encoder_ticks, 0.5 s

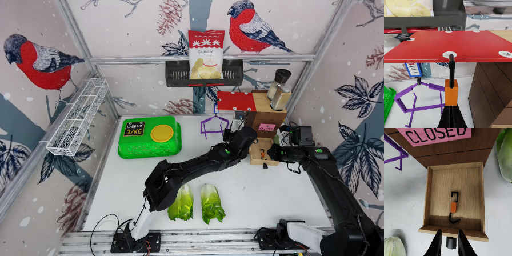R joints -3 66 63 -51 -11 9, 303 -289 207, 57 16 -80, -6 -97 -23, 21. L joints -59 121 106 -1 -53 -13, 412 -125 287, 98 -9 -17, -9 -100 -1, 3. Camera -130 67 884, 66 0 -75, -2 -100 -1
2014,2801,2765,1465,1924,2147,21,1374,3429,3257,2040,1445,1901,3

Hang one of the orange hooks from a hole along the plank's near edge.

2014,2801,2765,1466,1924,2147,20,1384,3448,3290,2033,1452,1905,0
